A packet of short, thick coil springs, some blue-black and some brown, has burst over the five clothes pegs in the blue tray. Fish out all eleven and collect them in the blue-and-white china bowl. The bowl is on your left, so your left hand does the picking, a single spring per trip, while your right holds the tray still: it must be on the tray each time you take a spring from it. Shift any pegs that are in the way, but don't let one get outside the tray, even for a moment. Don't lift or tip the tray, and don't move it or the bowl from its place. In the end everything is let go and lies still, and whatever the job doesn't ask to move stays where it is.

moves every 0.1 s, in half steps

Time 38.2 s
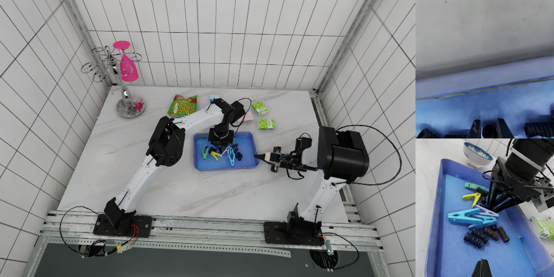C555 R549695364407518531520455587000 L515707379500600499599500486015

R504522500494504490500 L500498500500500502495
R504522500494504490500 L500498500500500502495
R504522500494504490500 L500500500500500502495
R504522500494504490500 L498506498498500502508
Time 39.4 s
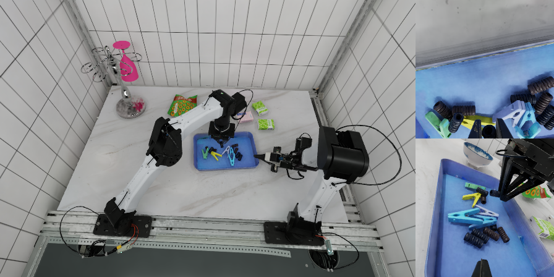C555 R549695364407518531520455587000 L515696380501600501599499486014

R504522500494504490500 L494524494494500506500
R504522500494504490500 L496524494496500504500
R504522500494504490500 L496520496
R504522500494504490500 L498514498
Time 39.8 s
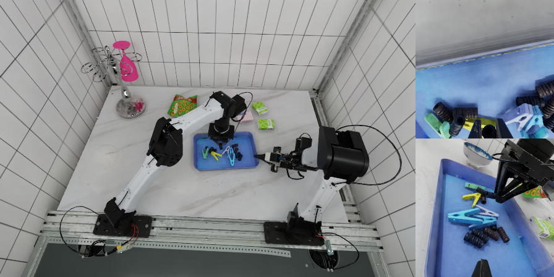C555 R549695364407518531520455587000 L514699379499600498599501486014

R504522500494504490500 L502506502
R504522500494504490500 L504500504
R504522500494504490500 L502500502
R504522500494504490500
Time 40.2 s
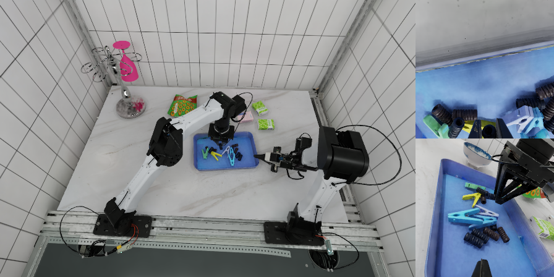C555 R549695364407518531520455587000 L515699379499600499599500486014

R504522500494504490500
R504522500494504490500
R504522500494504490500
R504522500494504490500
R504522500494504490500
R504522500494504490500
R504522500494504490500
R504522500494504490500 L484468501502504500500
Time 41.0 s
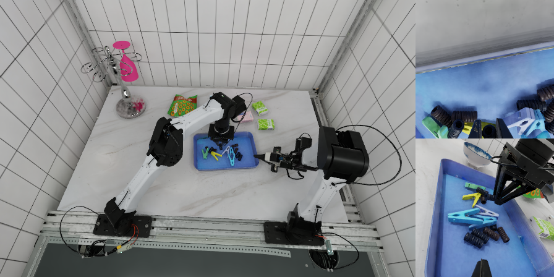C555 R549695364407518531520455587000 L514700379499600498599501486014

R504522500494504490500 L466442500502508500500
R504522500494504490500 L440432499504510498500
R504522500494504490500 L422420498506512496500
R504522500494504490500 L410420508510512494500
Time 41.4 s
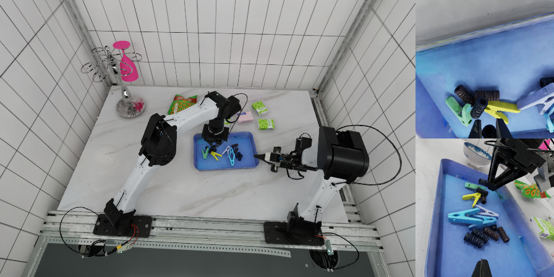C555 R549695364407518531520455587000 L505695375496600496598503482014

R504522500494504490500 L413434520514512489500
R504522500494504490500 L415454520512512491500
R504522500494504490500 L417466514510514492500
R504522500494504490500 L447472517510512492500
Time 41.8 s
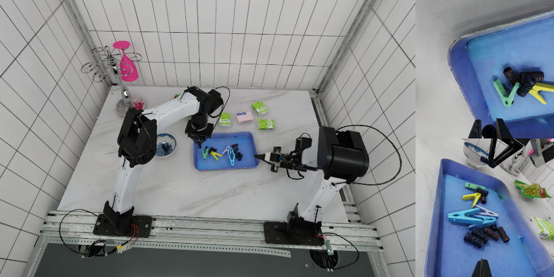C555 R549695364407518531520455587000 L491690376497600497598502479014

R504522500494504490500 L447470517512512491500
R504522500494504490500 L441468517512514491500
R504522500494504490500 L420468510510514494500
R504522500494504490500 L439468513510510494500
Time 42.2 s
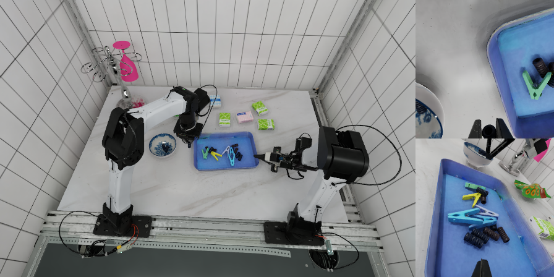C555 R549695364407518531520455587000 L480688376498600499597502476014

R504522500494504490500 L439470517512510493500
R504522500494504490500 L437476515512514493500
R504522500494504490500 L420480510510514494500
R504522500494504490500 L437478513510512494500
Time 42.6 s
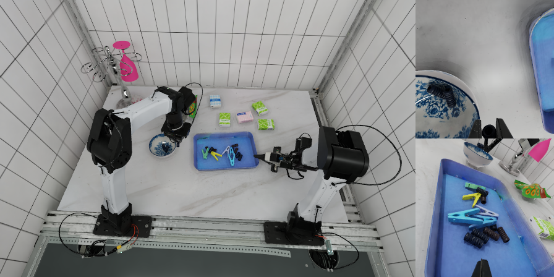C555 R549695364407518531520455587000 L468687376499600501596501473014

R504522500494504490500 L439478517512512493500
R504522500494504490500 L439484515510514494500
R504522500494504490500 L422492510510516496500
R504522500494504490500 L441488513508512496500
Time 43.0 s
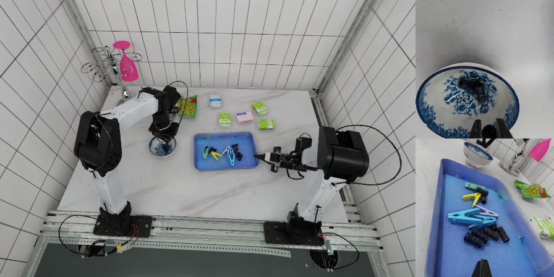C555 R549695364407518531520455587000 L457687376499600502596502471014

R504522500494504490500 L461504514510514494500
R504522500494504490500 L479518513510514494500
R504522500494504490500 L480532509510514494500
R504522500494504490500 L481526513510510494500
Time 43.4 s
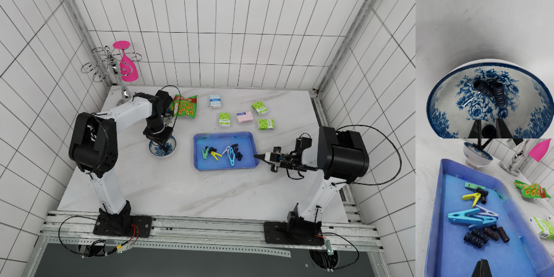C555 R549695364407518531520455587000 L452693375499600502594502466014

R504522500494504490500 L487510521512508491500
R504522500494504490500 L497502522514508491500
R504522500494504490500 L503502520512508491500
R504522500494504490500 L505504514510508492500
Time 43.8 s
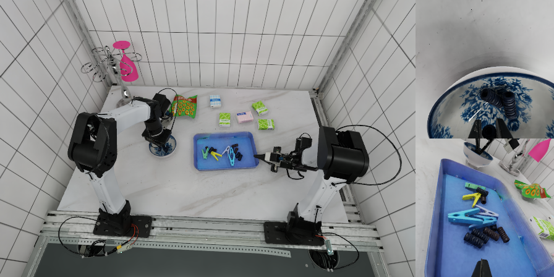C555 R549695364407518531520455587000 L450697376499600504593502464014

R504522500494504490500 L505504514510508494500
R504522500494504490500 L503504514510506494500
R504522500494504490500 L503504514508506494500
R504522500494504490500 L503502514508506494500
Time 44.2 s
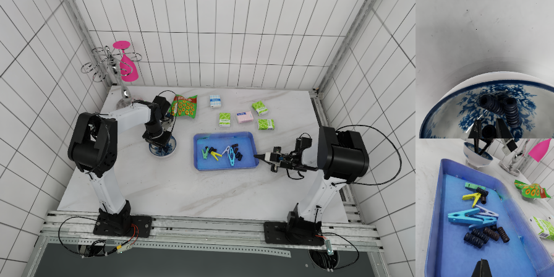C555 R549695364407518531520455587000 L450699376500600505592502462014

R504522500494504490500 L503498512508504494500
R504522500494504490500 L502496510506504494500
R504522500494504490500 L502494510506502494500
R504522500494504490500 L502490510506502494500
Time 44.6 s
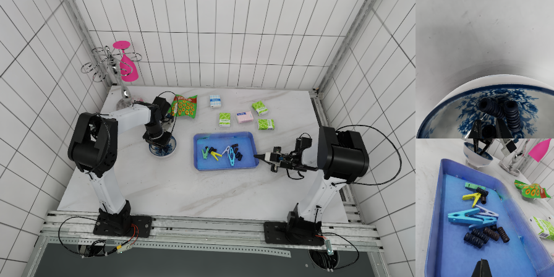C555 R549695364407518531520455587000 L450700376500600506592502461014

R504522500494504490500 L502490510504502494500
R504522500494504490500 L502490508504502494500
R504522500494504490500 L502490508504502496500
R504522500494504490500 L502490508
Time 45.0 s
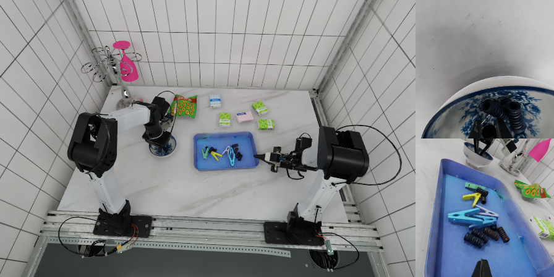C555 R549695364407518531520455587000 L450700377501600507592502461014

R504522500494504490500 L504490506
R504522500494504490500 L504492504
R504522500494504490500 L502494504
R504522500494504490500 L502496504
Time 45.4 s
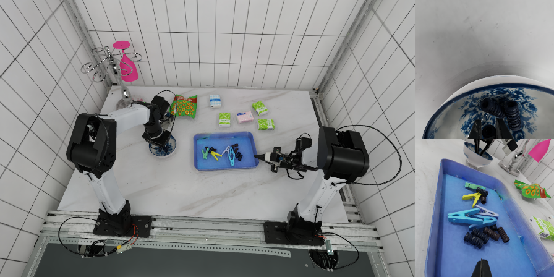C555 R549695364407518531520455587000 L450699377502600508592502460014

R504522500494504490500
R504522500494504490500 L500498504
R504522500494504490500
R504522500494504490500
R504522500494504490500
R504522500494504490500
R504522500494504490500
R504522500494504490500
R504522500494504490500
R504522500494504490500
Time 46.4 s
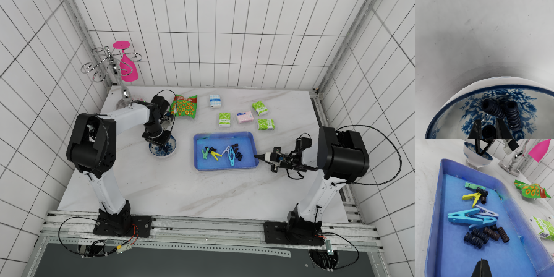C555 R549695364407518531520455587000 L450699378502600508592501460014

R504522500494504490500 L500498500500500500514
R504522500494504490500 L500494500500500500512
R504522500494504490500 L502462498498504500507
R504522500494504490500 L502430498496508502500
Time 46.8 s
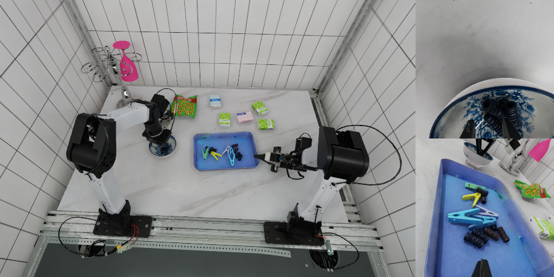C555 R549695364407518531520455587000 L451696379502600509592502460026

R504522500494504490500 L534412492494510502500
R504522500494504490500 L563412483492512502500
R504522500494504490500 L583450468488512505500
R504522500494504490500 L592488460484510507500
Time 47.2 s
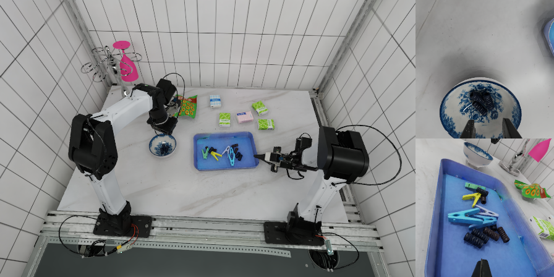C555 R549695364407518531520455587000 L461681381505599513588502453026

R504522500494504490500 L584522462480504509500
R504522500494504490500 L551534472480498511500
R504522500494504490500 L551538480484498509500
R504522500494504490500 L559534483488498509500
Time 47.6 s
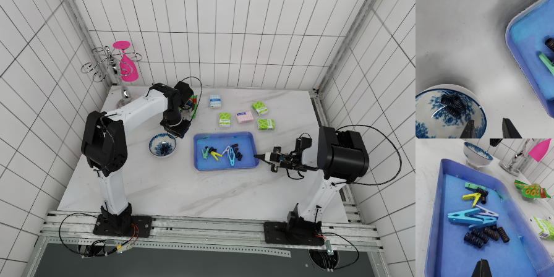C555 R549695364407518531520455587000 L472682378504600508586500450026

R504522500494504490500 L578534488488502507500
R504522500494504490500 L561534487490502506500
R504522500494504490500 L559542485488500509500
R504522500494504490500 L557546485488500509500
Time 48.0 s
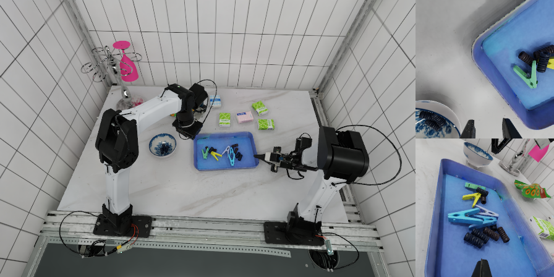C555 R549695364407518531520455587000 L483684378504600506585500447026

R504522500494504490500 L576550492490502508500
R504522500494504490500 L556546489490502508500
R504522500494504490500 L551546486490502508500
R504522500494504490500 L541544486490500510500
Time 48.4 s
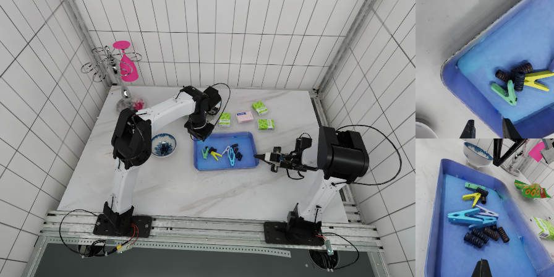C555 R549695364407518531520455587000 L494687379504600505583500444026

R504522500494504490500 L546544490490500508500
R504522500494504490500 L540546490490500510500
R504522500494504490500 L529544483488502511500
R504522500494504490500 L523540481490502510500
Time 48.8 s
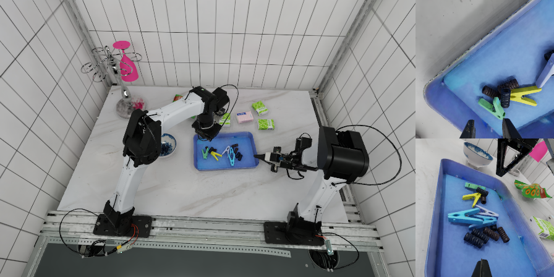C555 R549695364407518531520455587000 L501690380504600504582499443026

R504522500494504490500 L517536483490502510500
R504522500494504490500 L515536483490502510500
R504522500494504490500 L515538483490502510500
R504522500494504490500 L513540481490502510500
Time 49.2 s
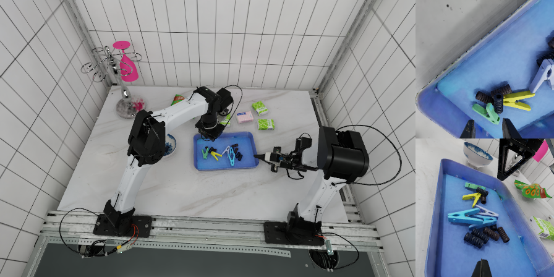C555 R549695364407518531520455587000 L504691380503600504582500442026

R504522500494504490500 L513540481490502510500
R504522500494504490500 L513538483490502508500
R504522500494504490500 L509536484490500508500
R504522500494504490500 L503534482490500508500
